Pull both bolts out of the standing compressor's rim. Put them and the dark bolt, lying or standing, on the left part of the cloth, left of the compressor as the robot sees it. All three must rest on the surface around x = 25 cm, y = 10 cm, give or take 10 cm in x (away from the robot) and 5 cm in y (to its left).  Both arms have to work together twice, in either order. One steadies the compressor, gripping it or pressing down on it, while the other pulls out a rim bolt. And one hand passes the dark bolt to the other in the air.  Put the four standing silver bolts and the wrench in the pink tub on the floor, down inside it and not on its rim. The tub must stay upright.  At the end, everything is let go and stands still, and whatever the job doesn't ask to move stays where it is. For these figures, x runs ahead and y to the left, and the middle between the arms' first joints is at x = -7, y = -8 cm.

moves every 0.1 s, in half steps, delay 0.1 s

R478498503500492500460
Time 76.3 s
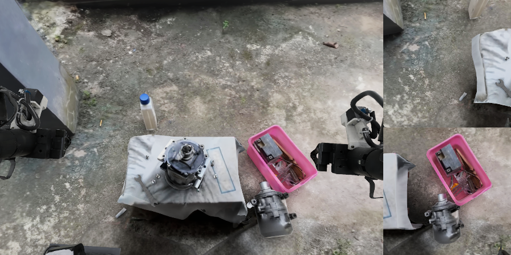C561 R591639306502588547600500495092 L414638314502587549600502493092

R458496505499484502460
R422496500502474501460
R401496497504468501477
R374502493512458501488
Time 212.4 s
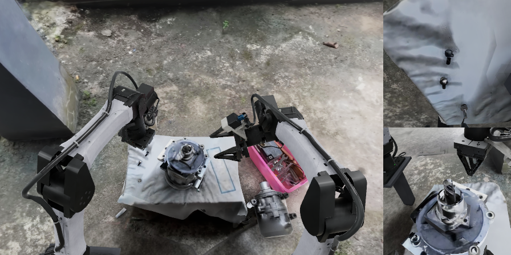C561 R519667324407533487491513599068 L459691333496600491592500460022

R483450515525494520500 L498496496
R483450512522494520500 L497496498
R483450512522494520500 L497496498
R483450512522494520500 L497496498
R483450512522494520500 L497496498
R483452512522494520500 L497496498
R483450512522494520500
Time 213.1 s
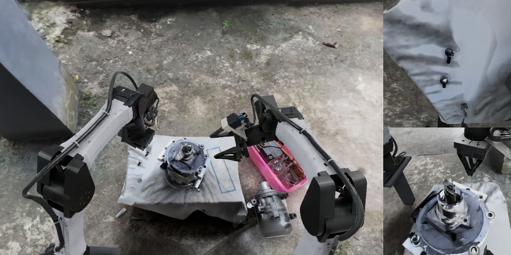C561 R519667324407533487491512599068 L459691332496599491592500461022

R485452509521494519500
R487452510519494518500
R487452510519494518500
R487452510519494518500
R500500500500500500500 L500500500
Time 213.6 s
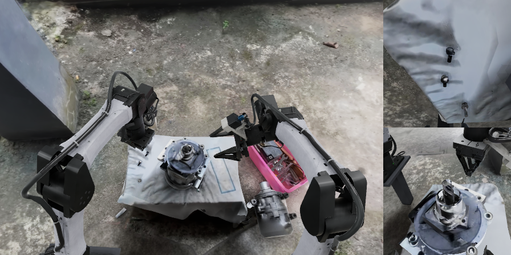C561 R519667324407533488491511599068 L459691332496599490592500461022

hold
R497498500
R493484502505498506500
R492478504507498511500
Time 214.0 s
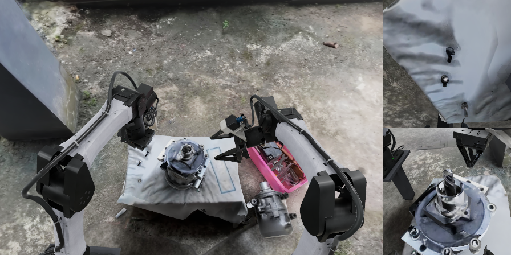C561 R520670323408537487492514599068 L459691332496599490592500461022

R492476504507498511500
R490476503506498512500
R490474503507496513500
R490472503507496513500
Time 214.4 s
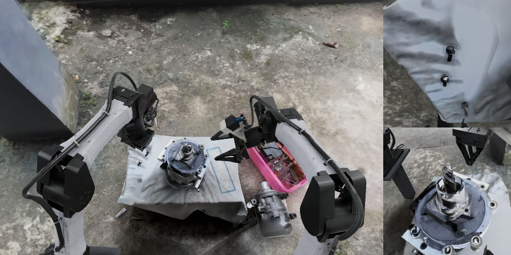C561 R520670323408538487492515599068 L458691332496599490592500461022

R491472505510496513500
R490472510512496514500
R490472510512496514500
R490472510512496514500
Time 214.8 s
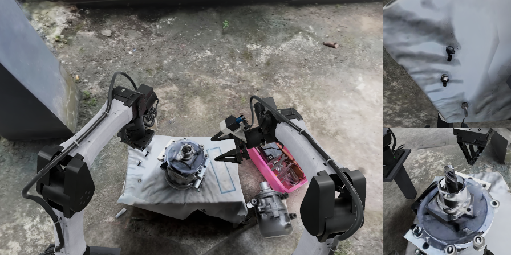C561 R520670323409538487493517598068 L458691332496599490592500461022

R490470510513498513500
R490470510515498514500
R488470509512496514500
R491468505510496513500
